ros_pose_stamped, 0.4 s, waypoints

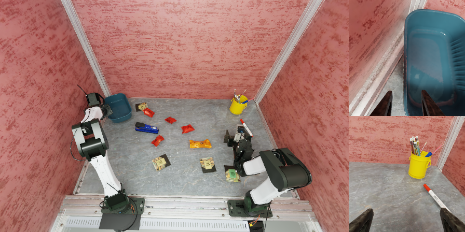R 374 -292 115, 98 -14 -16, -12 -98 13, 92. L 519 516 96, 60 19 -78, 48 -86 16, 42. Camera -128 57 876, 63 1 -78, 2 -100 0
right_pose: {position: {x: 0.3737, y: -0.2921, z: 0.1150}, orientation: {x: 0.761, y: -0.006, z: 0.642, w: 0.089}}
right_gripper: {position: 0.0920}
left_pose: {position: {x: 0.5187, y: 0.5156, z: 0.0961}, orientation: {x: -0.905, y: -0.263, z: -0.335, w: 0.010}}
left_gripper: {position: 0.0418}

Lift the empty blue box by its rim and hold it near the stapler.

left_pose: {position: {x: 0.5191, y: 0.5162, z: 0.0923}, orientation: {x: -0.905, y: -0.266, z: -0.331, w: 0.006}}
left_gripper: {position: 0.0419}
